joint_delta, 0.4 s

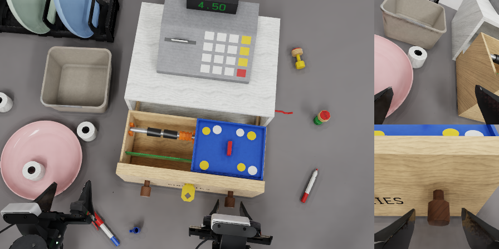R joints 72 80 38 -27 52 65, 212 -102 85, 81 -4 -58, -5 -100 0, 50. L joints -25 15 12 -20 -13 -31, 229 246 121, 90 -13 -42, 5 -92 38, 86. Camera 160 5 907, 28 0 -96, 6 -100 2

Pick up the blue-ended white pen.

R499468549422500496501 L136770618282161050470
